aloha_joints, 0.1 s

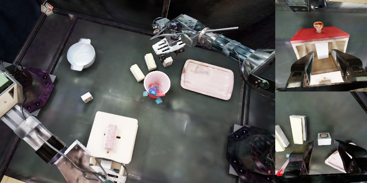R joints -36 33 -14 0 70 13, 294 -66 47, -1 -1 -100, 65 -76 0, 53. L joints -26 31 -14 -2 80 61, -205 48 80, -1 9 -100, -7 99 9, 48. Camera -116 -45 723, 32 9 -94, 27 -96 0
[-0.458, 0.542, -0.246, -0.029, 1.389, 1.068, 0.79, -0.632, 0.578, -0.246, -0.001, 1.221, 0.228, 0.86]

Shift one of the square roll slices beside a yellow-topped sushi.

[-0.458, 0.542, -0.246, -0.029, 1.389, 1.068, 0.80, -0.631, 0.587, -0.247, -0.003, 1.224, 0.228, 0.86]
